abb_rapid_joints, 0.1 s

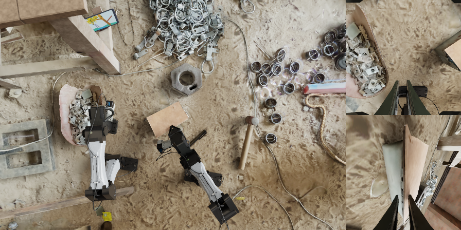R joints 44 64 30 -12 4 -88, 229 -24 90, 54 43 -72, 54 48 69, 20. L joints 15 67 66 -77 3 15, 206 276 172, 20 0 -98, 0 -100 0, 18. Camera 215 -27 1444, 6 1 -100, 17 -99 0
T_ROB_R: MoveAbsJ [44.2,63.9,29.8,-12.1,4.0,-88.2], vmax, fine, tool0;
T_ROB_R: g_MoveTo 20.4;
T_ROB_L: MoveAbsJ [15.2,67.0,65.7,-77.3,3.2,14.9], vmax, fine, tool0;
T_ROB_L: g_MoveTo 17.9;

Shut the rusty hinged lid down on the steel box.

T_ROB_R: MoveAbsJ [44.2,63.8,29.8,-12.0,4.0,-88.2], vmax, fine, tool0;
T_ROB_R: g_MoveTo 21.1;
T_ROB_L: g_MoveTo 18.6;
